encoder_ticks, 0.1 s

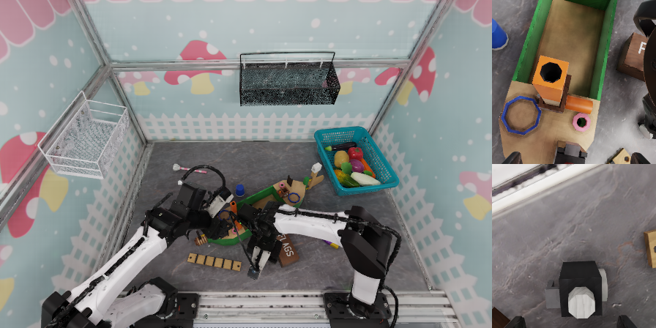R joints 59 107 74 -59 -14 -98, 133 -4 58, -23 10 -97, 40 92 0, 57. L joints -29 59 48 -41 17 12, 222 124 178, 36 -54 -76, -75 -65 11, 67. Camera -118 47 886, 63 0 -78, 0 -100 0
2720,3265,2891,1379,1887,936,57,1717,2724,2596,1585,2242,2187,67

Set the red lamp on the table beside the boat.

2657,3191,2891,1346,1922,936,57,1658,2718,2637,1491,2168,2038,67
